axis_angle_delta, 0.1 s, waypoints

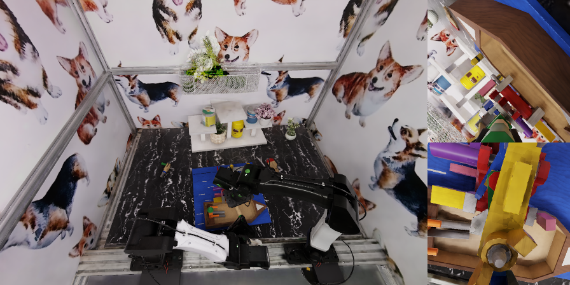R 181 -14 136, 22 5 -97, 32 -95 2, 10. L 111 -33 102, 84 -24 -49, -23 66 -72, 17. Camera -145 74 863, 66 -1 -75, -3 -100 -2

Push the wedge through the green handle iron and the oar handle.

right position: 0.0 0.0 -0.1; rotation: 0.97 -0.22 0.04 0.1; gripper: 0.0
left position: 0.0 0.0 0.0; rotation: 0.87 -0.17 0.46 0.1; gripper: 0.0
